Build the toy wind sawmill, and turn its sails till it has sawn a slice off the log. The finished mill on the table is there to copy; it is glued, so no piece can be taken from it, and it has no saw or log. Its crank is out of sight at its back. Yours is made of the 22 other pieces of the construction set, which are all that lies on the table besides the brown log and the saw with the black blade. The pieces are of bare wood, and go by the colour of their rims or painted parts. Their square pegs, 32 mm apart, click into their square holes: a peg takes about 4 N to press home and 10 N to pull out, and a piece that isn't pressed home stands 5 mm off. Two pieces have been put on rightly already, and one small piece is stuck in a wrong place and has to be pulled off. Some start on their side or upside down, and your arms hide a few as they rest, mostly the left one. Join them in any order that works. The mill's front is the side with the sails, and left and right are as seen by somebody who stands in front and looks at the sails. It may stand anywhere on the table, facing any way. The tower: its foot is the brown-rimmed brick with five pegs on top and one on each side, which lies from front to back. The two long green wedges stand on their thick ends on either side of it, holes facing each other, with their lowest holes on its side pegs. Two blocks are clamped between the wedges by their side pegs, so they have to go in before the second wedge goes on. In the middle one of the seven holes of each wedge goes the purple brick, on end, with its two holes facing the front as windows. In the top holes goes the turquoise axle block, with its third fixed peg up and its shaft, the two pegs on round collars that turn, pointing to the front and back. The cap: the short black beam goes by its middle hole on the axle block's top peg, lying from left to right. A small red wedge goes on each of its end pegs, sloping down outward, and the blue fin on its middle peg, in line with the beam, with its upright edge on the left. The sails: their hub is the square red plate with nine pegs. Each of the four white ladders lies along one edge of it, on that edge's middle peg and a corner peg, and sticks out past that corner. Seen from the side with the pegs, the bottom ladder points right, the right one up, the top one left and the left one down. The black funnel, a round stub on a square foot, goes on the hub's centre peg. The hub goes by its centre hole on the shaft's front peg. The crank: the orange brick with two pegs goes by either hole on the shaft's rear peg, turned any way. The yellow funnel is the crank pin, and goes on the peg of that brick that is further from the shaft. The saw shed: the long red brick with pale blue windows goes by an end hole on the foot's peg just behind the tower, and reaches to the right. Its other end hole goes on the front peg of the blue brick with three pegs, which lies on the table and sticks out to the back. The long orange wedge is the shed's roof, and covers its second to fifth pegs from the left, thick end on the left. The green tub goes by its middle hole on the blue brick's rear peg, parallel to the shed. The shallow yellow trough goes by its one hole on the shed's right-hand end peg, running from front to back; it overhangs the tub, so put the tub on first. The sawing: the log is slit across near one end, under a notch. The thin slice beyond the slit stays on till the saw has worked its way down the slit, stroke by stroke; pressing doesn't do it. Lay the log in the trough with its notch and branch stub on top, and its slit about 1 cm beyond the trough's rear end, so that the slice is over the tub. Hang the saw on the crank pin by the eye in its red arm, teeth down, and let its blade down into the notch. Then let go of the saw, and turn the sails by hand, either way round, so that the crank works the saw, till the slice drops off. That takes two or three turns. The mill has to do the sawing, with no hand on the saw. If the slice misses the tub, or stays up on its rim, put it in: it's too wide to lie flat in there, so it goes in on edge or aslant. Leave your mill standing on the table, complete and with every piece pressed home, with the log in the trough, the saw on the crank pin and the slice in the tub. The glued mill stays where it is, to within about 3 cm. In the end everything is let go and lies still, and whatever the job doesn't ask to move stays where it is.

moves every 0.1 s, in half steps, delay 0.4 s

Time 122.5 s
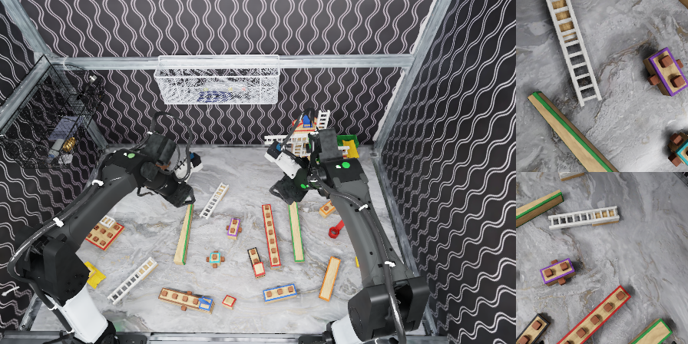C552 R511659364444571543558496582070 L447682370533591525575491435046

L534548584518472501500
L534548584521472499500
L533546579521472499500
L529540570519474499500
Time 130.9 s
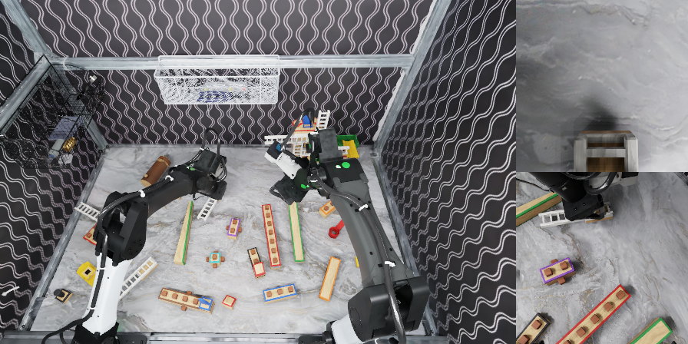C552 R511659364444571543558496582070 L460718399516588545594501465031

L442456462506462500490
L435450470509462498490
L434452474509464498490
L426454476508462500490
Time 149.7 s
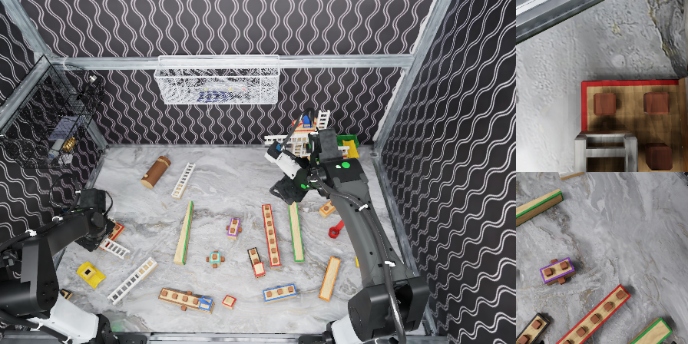C552 R511659364444571543558496582070 L366718354454586521545503589031

L500504500
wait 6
L501506498
L501508496499500498490
L503510495
L504512493497502497490
L506514491495502497490
L507514489493502496490
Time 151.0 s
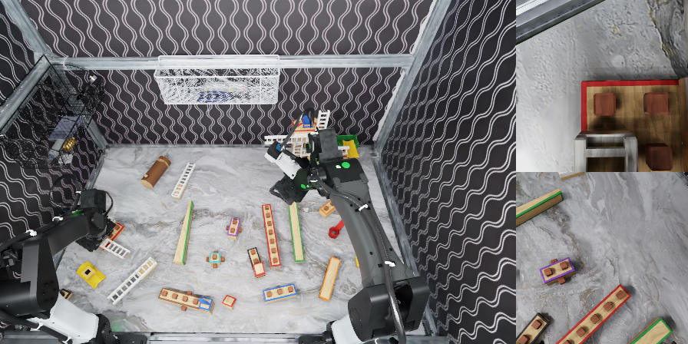C552 R511659364444571543558496582070 L366718354454586521545503589031

L507516488493502496490
L508518486491502494490
L509520484491502494490
L511522482489502493490
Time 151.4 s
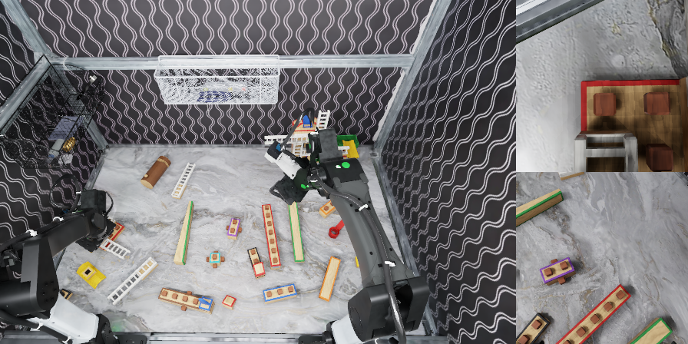C552 R511659364444571543558496582070 L366718354454586521545502589031

L511524480488502493490
L512526478488502493490
L512526478488502493490
L512524478488502493490
L512524478488502493490
L512524478488502493490
L512524478488502493490
L512524478488502493490
L512524478488502493490
L512524478488502493490
L512524478488502493490
L512524478488502493490
L512524478488502493490
L512524478488502493490
L512524478488502493490
L512526478488502493490
L512528478488502493490
L512528478492502492490
L512528478497502489490
L512526478495506488490
L513522481492510490490
L513522481489510493490
L513524481486508498490
L513522481480502497490
L511522480476496496490
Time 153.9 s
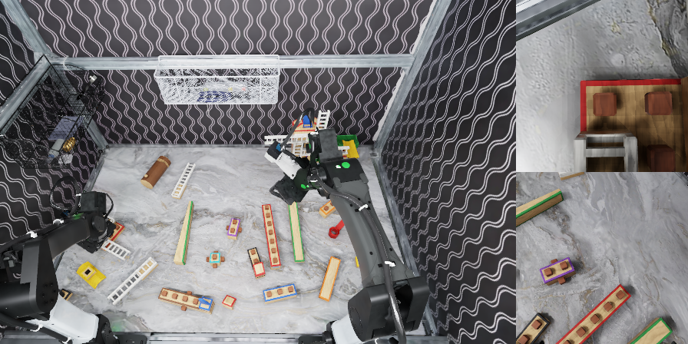C552 R511659364444571543558496582070 L366719353454586523546500589031

L511522480477494494490
L512522478481492495490
L511522474484494490490
L509522473488496484490
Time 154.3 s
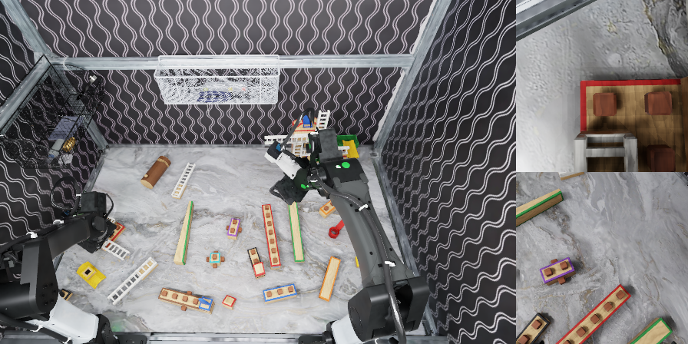C552 R511659364444571543558496582070 L366719354454586523547502588031

L509522473489502487490
L511522476492506492490
L511522474490506491490
L511522474488506493490
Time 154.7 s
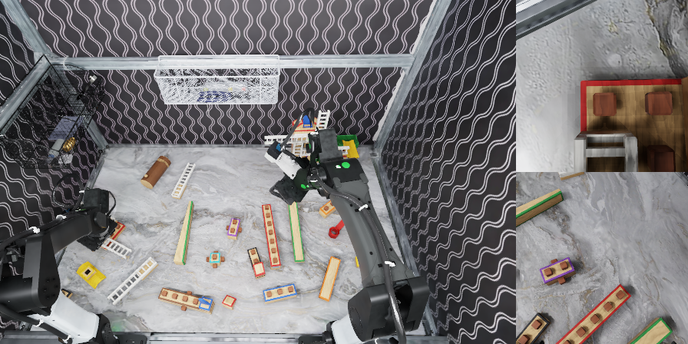C552 R511659364444571543558496582070 L367719354453586520544503590031

L511522474486506492490
L511522474486504492490
L511522474486504492490
L511522474488502493490
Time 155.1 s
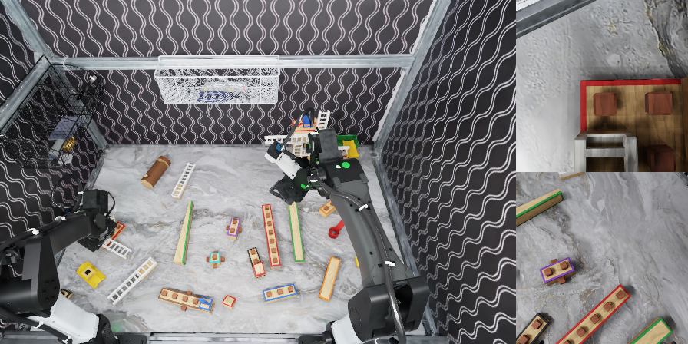C552 R511659364444571543558496582070 L367719354453586522544501590031

L511522474488502493490
L511522474488502493490
L511522474488502493490
L511522474488502493490
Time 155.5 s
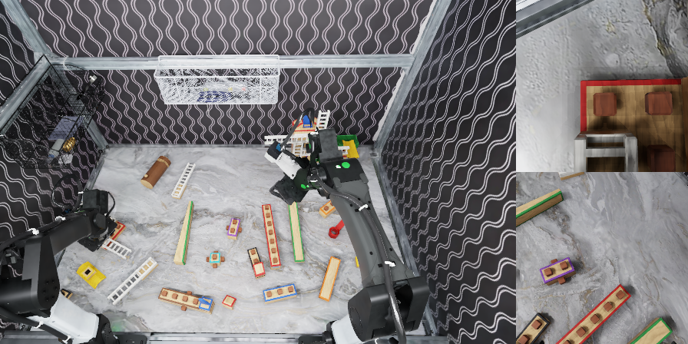C552 R511659364444571543558496582070 L367719354454586522545502589031

L511522474488502493490
L511522474488502493490
L511522474488502493490
L508516479489502493490
L506512487493502496490
L504508493497502497490
L502502499498500499490
hold
hold
L501504498
hold
L501504498
L502504499
L502504499
L502504499
L502504499
L502504499
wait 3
L501490498
L501478498
L513464499499496498490
L526450503499492496490
L551454503500480492490
L572460503500470492490
L576466502503460497490
L571470496502454499490
L563468488505450505490
L560466483506448510490
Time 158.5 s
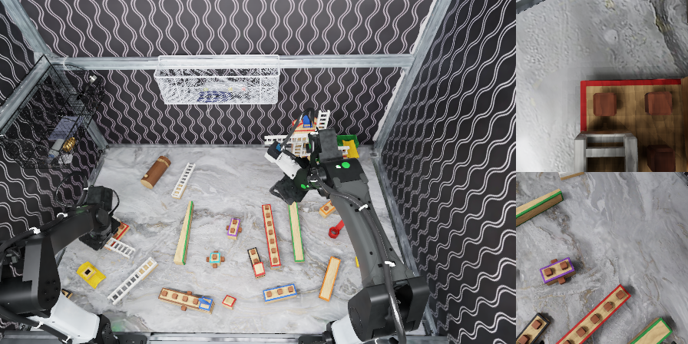C552 R511659364444571543558496582070 L371717353457588517544504590031

L556466478506450516490
L545466479506454518490
L530464481507460520490
L510474484507470519490
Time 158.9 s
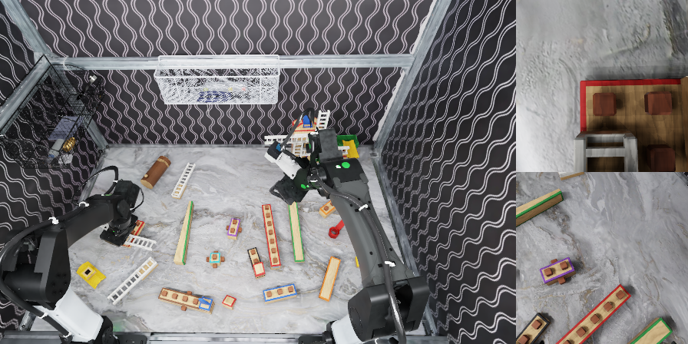C552 R511659364444571543558496582070 L387717354459591509528503596031

L499482489508478517490
L491488495507484514490
L488490497505490514490
L488494497503494513490
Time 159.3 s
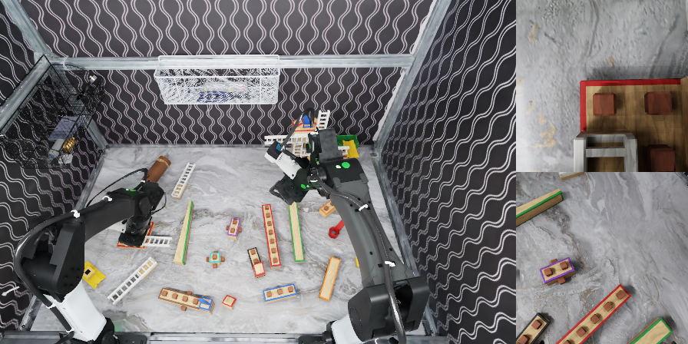C552 R511659364444571543558496582070 L398717352455589500510505599031

L486498496501496511490
L486504496501498511490
L488506497500498508490
L488506497500498508490
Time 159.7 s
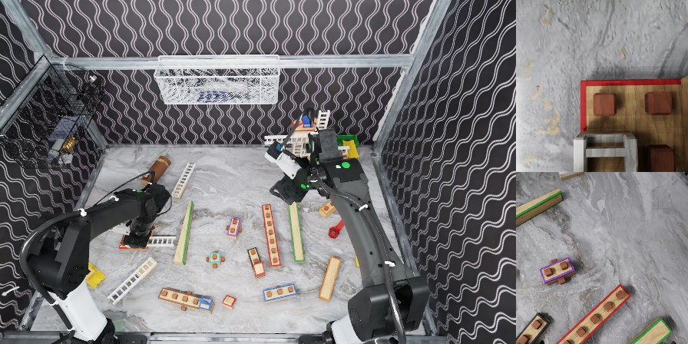C552 R511659364444571543558496582070 L399718351453588500503502600031

L488504499500496506490
L488504497500496506490
L488502497
L488502497
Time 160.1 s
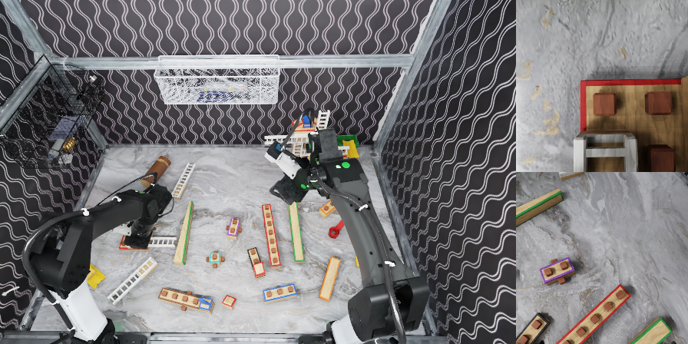C552 R511659364444571543558496582070 L399718351451587500503502600031

L490502497
L490502497
L490502497
L490502497
L488502497
L488502497
L490502497
L490502497
L494502498499498502490
L498500499500500500490
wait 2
L496500499499500502516
L496500499499500502515
L498500499500500500514
L496492501
L495488503
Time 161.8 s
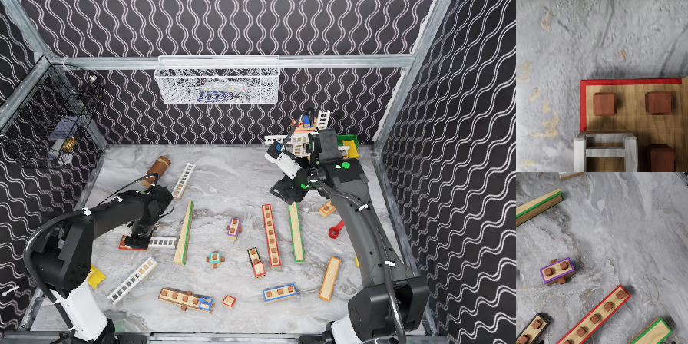C552 R511659364444571543558496582070 L399719351450586500503502600031

L495488503
L498482501
L502478501
L504474501
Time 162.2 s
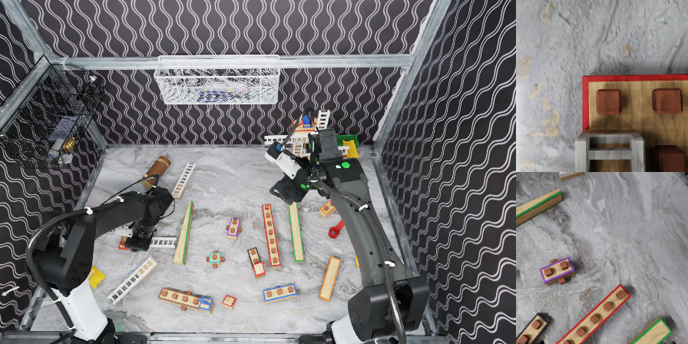C552 R511659364444571543558496582070 L399721350451587499503503600045

L508468502
L509464505
L512460507
L513462506
L514462504
L512464501
L512464503
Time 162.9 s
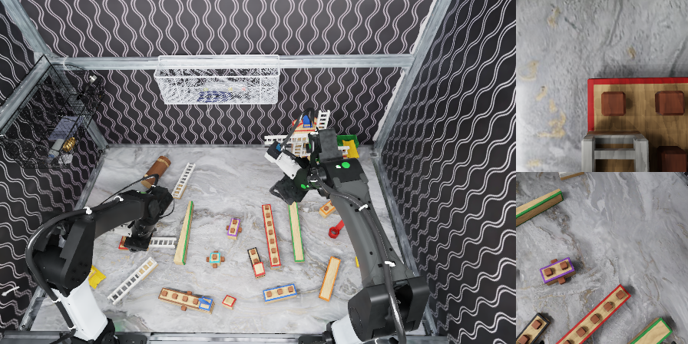C552 R511659364444571543558496582070 L399719350450587498503504600045

L512464501504498501500
L512464501
L518458503
L522452504
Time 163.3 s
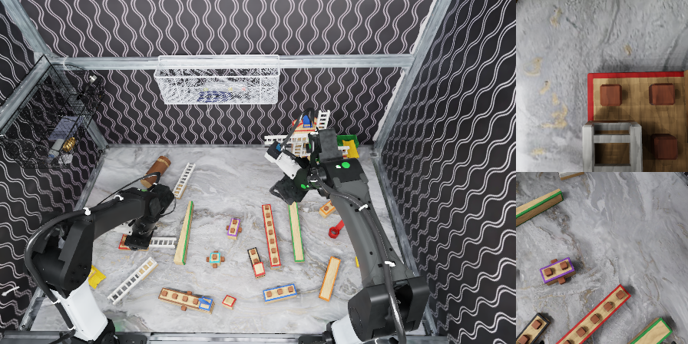C552 R511659364444571543558496582070 L400717350450587498503504600045

L520458503
L513468499
L505478495
L503480497
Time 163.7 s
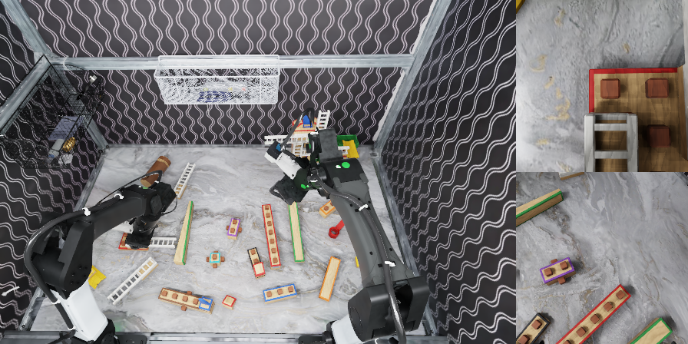C552 R511659364444571543558496582070 L402714351450586498502504600045

L504480499
L506482502
L505488503
L502494501
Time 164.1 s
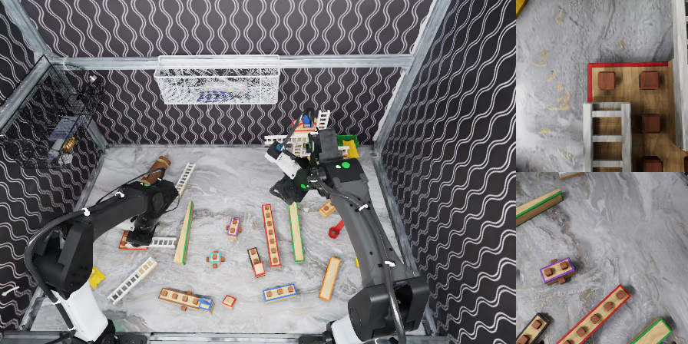C552 R511659364444571543558496582070 L403711351449586498502504600045

hold
hold
hold
hold
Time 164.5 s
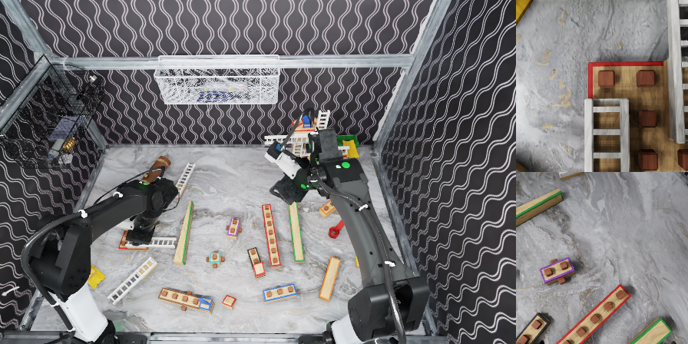C552 R511659364444571543558496582070 L404709351450586499502502600045

L505490503500504500500
L512478507499508498500
L519480522491520494500
L520484532487530488500
L521498537481542487500
L521510537475548485500
L521520539473552486500
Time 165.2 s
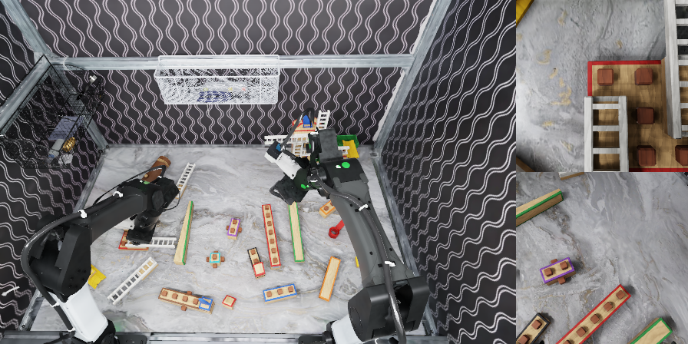C552 R511659364444571543558496582070 L405707352450587500503502600045

L520524543473552486500
L520524543475554485500
L521522547477554486500
L520522549481556485500
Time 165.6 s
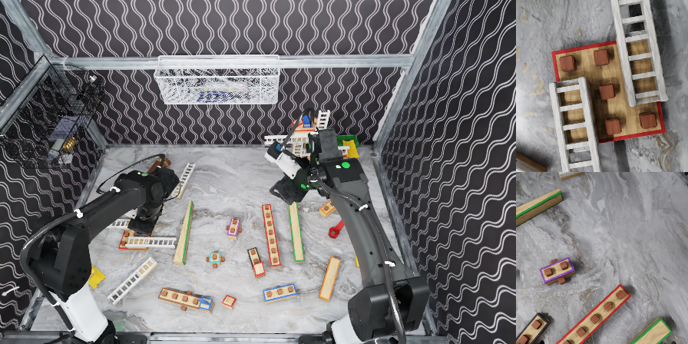C552 R511659364444571543558496582070 L409703357456590505521505598045

L521522551483556485500
L521524551485558486500
L522522556487558486500
L521522560489558487500
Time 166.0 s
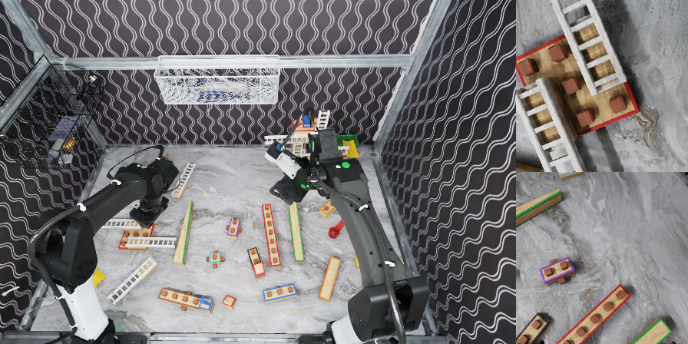C552 R511659364444571543558496582070 L412703363464593506544512589045

L519522559491558487500
L519522561493558488500
L517522559495558488500
L519520561497558487500
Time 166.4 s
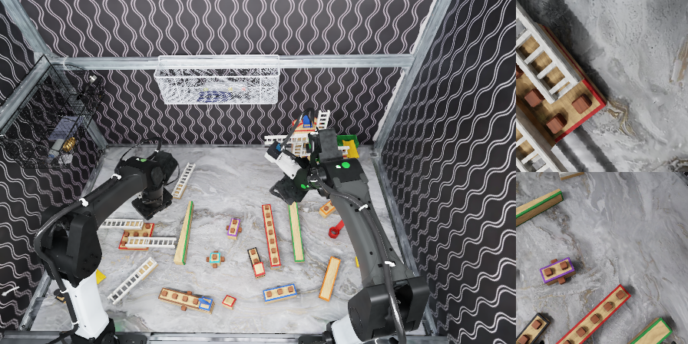C552 R511659364444571543558496582070 L415703369471596508566513574045

L519520561499558487500
L518520565501560490500
L518520565503560490500
L518520565505560491500
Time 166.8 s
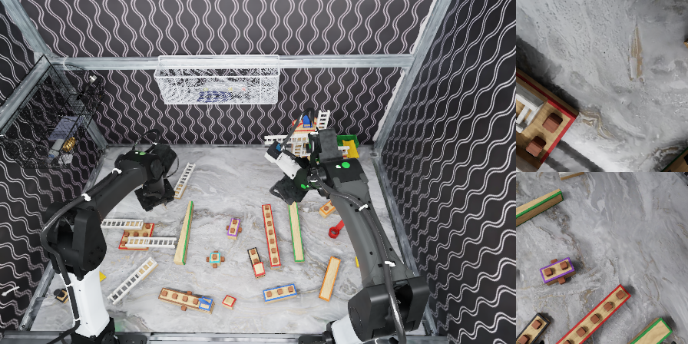C552 R511659364444571543558496582070 L417703375478597511581512557045

L516520564506560491500
L515518566508560492500
L515518568510560492500
L517518569510558492500
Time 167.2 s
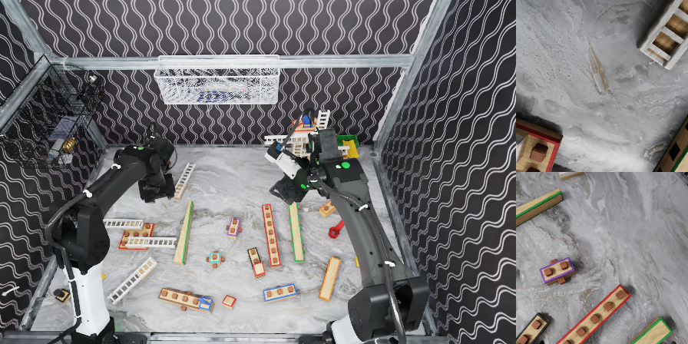C552 R511659364444571543558496582070 L419702382487598515595508531045

L515520568512558493500
L513524566512552495500
L513528561512546495500
L511526551510534494500
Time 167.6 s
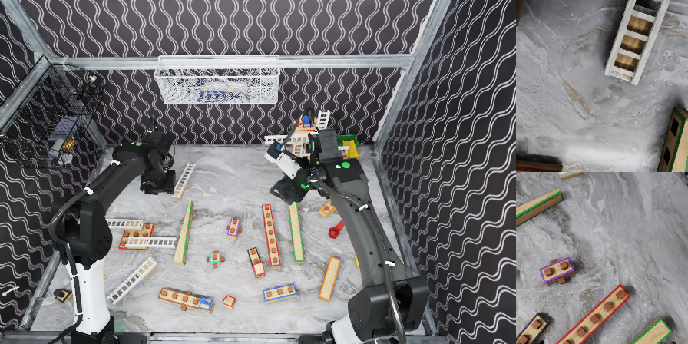C552 R511659364444571543558496582070 L420702387494598519600505508045

L509532542509522496500
L507534535507514496500
L505538536507510496500
L506546533505506495500
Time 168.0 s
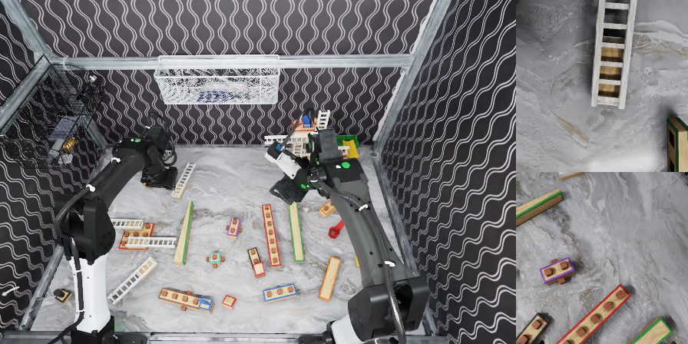C552 R511659364444571543558496582070 L421702393501597522598503483045

L504552530503504495500
L503554528501504496500
L502550523
L503544521
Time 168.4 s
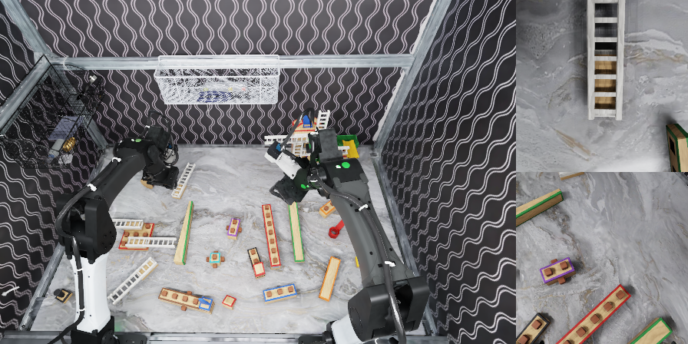C552 R511659364444571543558496582070 L422702395502597524597503477045

L503538521503504497500
L503534521503504495500
L503534521503504495500
L501532519
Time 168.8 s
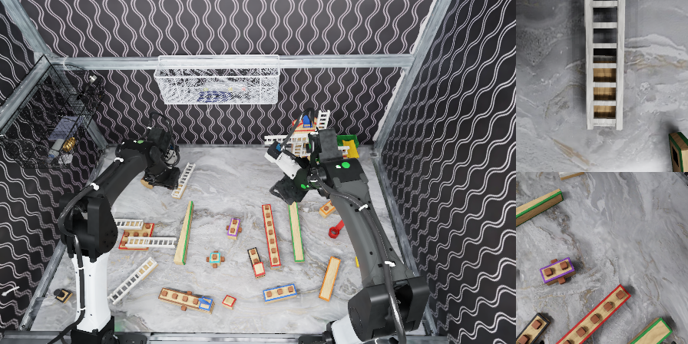C552 R511659364444571543558496582070 L422705396503597525597503477045

L500530516
L501524511
L502512507
L503500505
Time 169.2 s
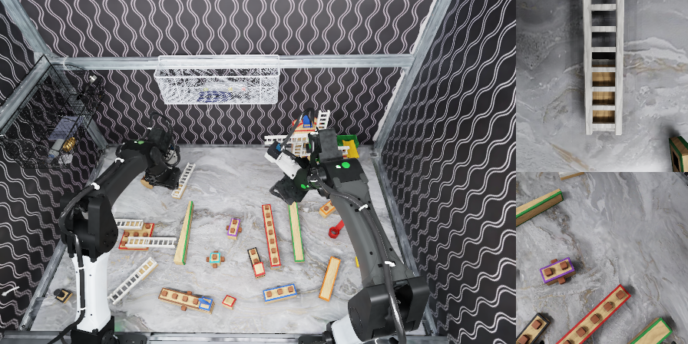C552 R511659364444571543558496582070 L422706397504597525597503476045

L501496502
L500496500
L499496498
L499496498
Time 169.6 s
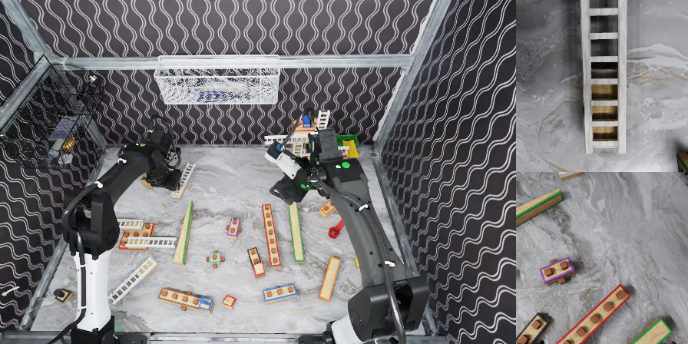C552 R511659364444571543558496582070 L422710399505597525597502475045

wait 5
L501510502
L502522509
L503536511
L503546513500502500500
L502546509
L502544509
L503536511
L503532513
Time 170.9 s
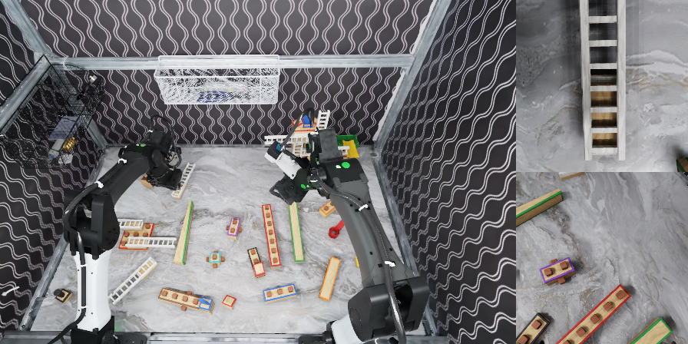C552 R511659364444571543558496582070 L423711400506596526597501475045

L504530509
L502530507
L503532505
L502530507
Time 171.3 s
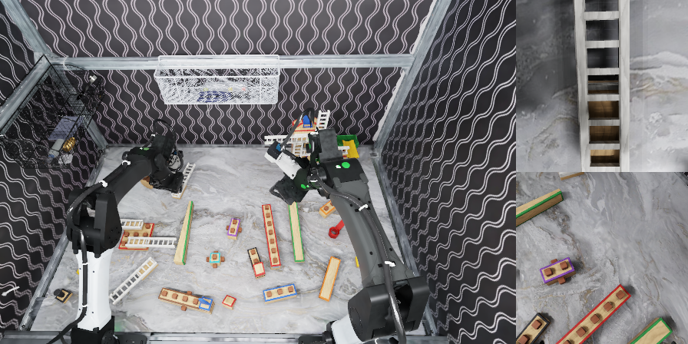C552 R511659364444571543558496582070 L423716400506596526597501474045

L503528505
L503526505
L501522502
L501518502
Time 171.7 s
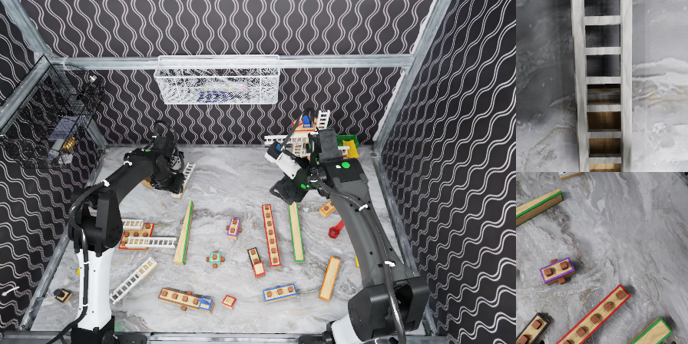C552 R511659364444571543558496582070 L423718401506596527597501474045

L502518501
L502516501
L502516501
L502516501
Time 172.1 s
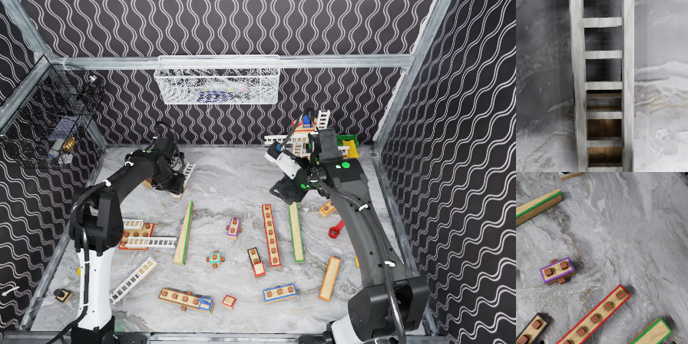C552 R511659364444571543558496582070 L423719402506596527597501474045

L502512501
L502504501
hold
hold
hold
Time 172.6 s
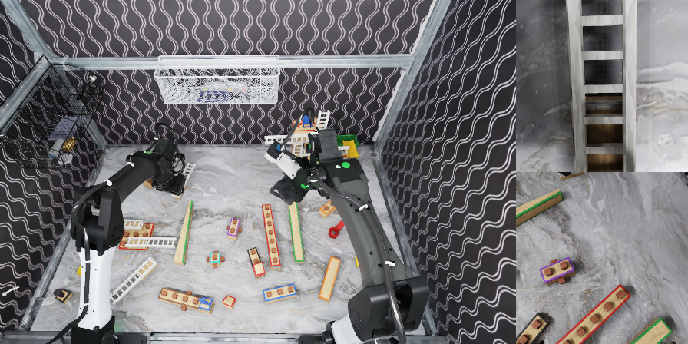C552 R511659364444571543558496582070 L423721402506596526597501474045

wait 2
L500498500499500502460
L500498500499500502460
L500498500499500502470
L500498500499500502470
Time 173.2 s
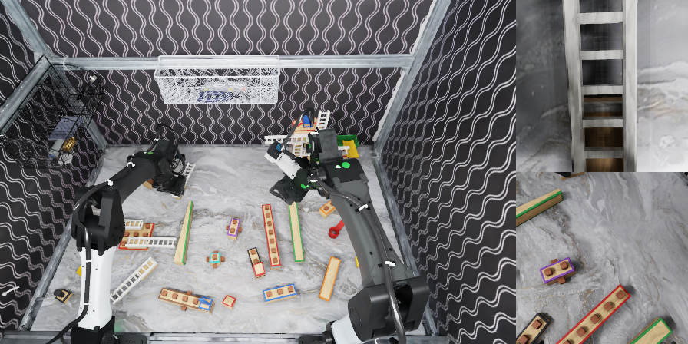C552 R511659364444571543558496582070 L423722402506596526597501474045

L498498501500500500470
L498498501
hold
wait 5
L500484500
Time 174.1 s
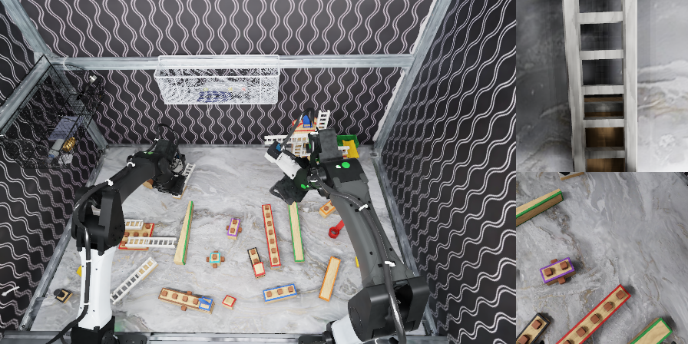C552 R511659364444571543558496582070 L423722401506597525597501474031

L500470500
L494448490500498500490
L489430480500496500490
L471420447500490500490
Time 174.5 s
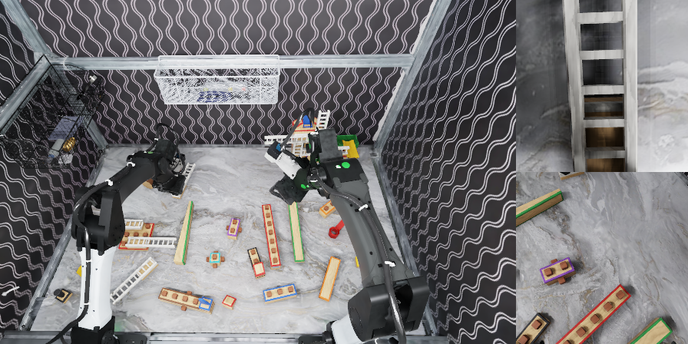C552 R511659364444571543558496582070 L423721402506597525597501474031

L454400425502486501490
L447396413506482500490
L448406418509480498490
L456434426506480500490
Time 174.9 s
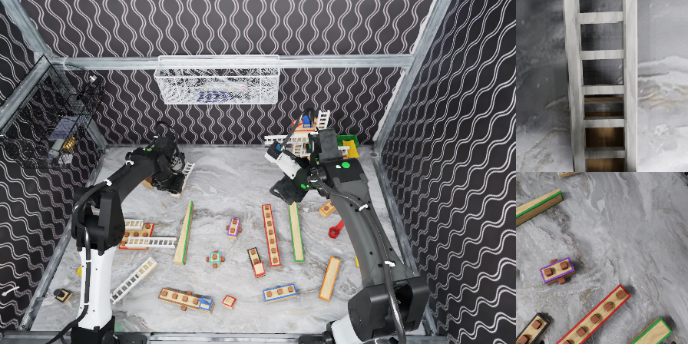C552 R511659364444571543558496582070 L423719400505597523596501474031

L460458425504482499490
L461468421504482499490
L461468421504482499490
L462464426508480500490
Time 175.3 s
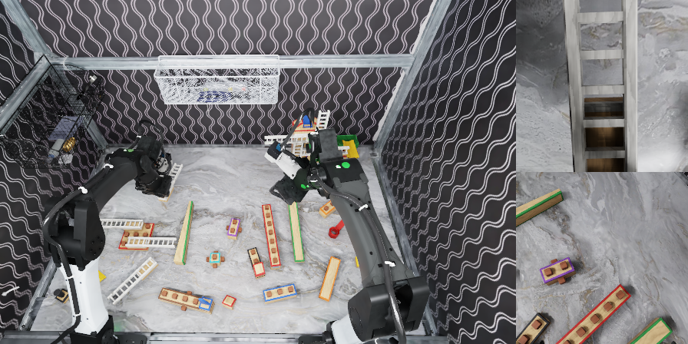C552 R511659364444571543558496582070 L416706388504597524598501479031

L467468431511480499490
L469478432508482500490
L472486441508484500490
L477492454508486500490
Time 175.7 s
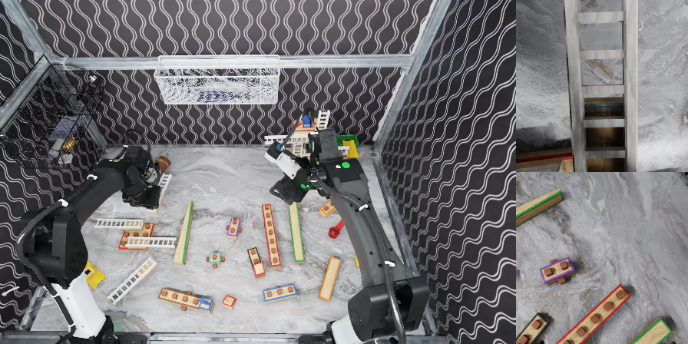C552 R511659364444571543558496582070 L411704375502598521599501485031

L481496462508486500490
L484494469508488500490
L485492479510490501490
L489496489510490501490
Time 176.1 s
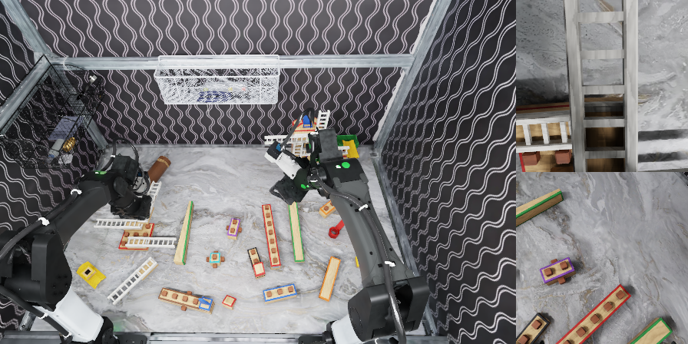C552 R511659364444571543558496582070 L407702364501598522600501491031

L491500495508492500490
L492506498508492500490
L492508498508494500490
L492512498506494500490
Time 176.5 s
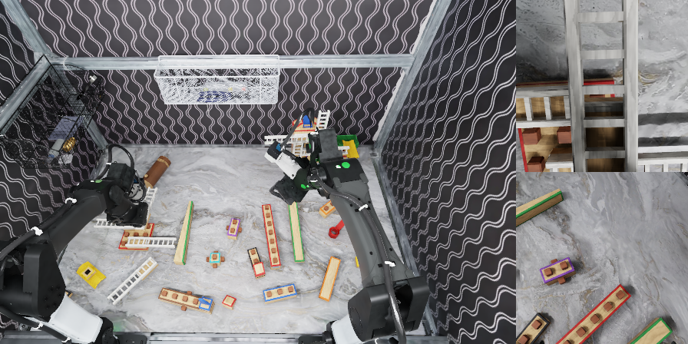C552 R511659364444571543558496582070 L405703359500598522600501493031

L492508498506494500490
L494502500506494500490
L494500498506494500490
L495500497506494500490
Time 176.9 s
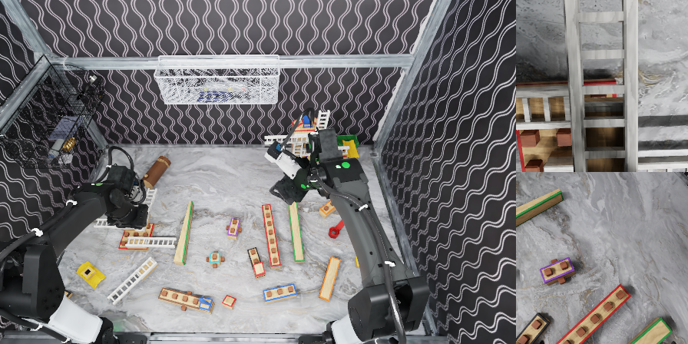C552 R511659364444571543558496582070 L405705359500597523600502494031

L493500496504494499490
L493498494504494499490
L495494497504494499490
L498490499506496500490
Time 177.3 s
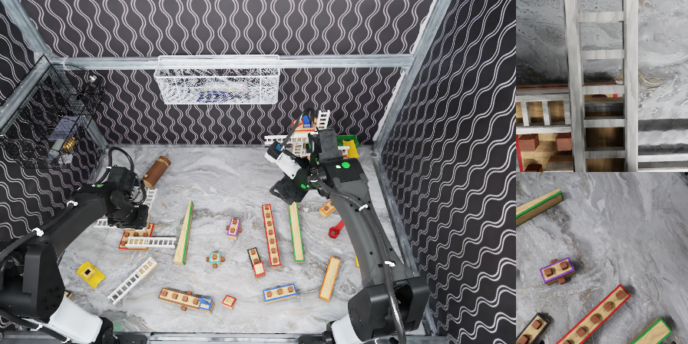C552 R511659364444571543558496582070 L405705359500597524600502494031

L499490502
L499496502
hold
hold
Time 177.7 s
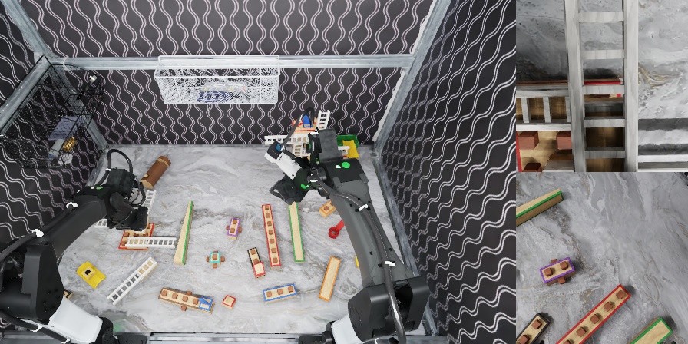C552 R511659364444571543558496582070 L404706359500597524600501496031

hold
hold
hold
L502508501
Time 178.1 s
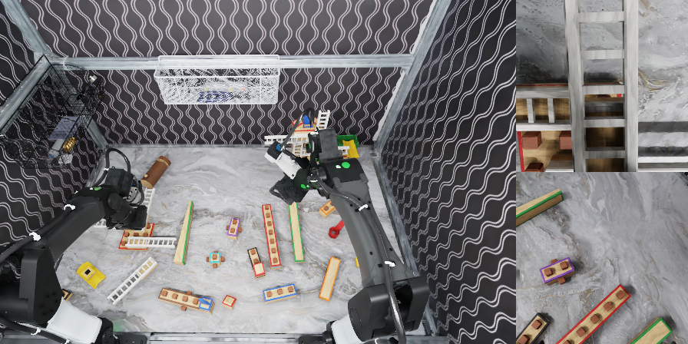C552 R511659364444571543558496582070 L404705359500596526600501497031

L503514503
L503512503
L505516503498502499490
L505520503
L506524502
L504526501
L504526501
L504524501
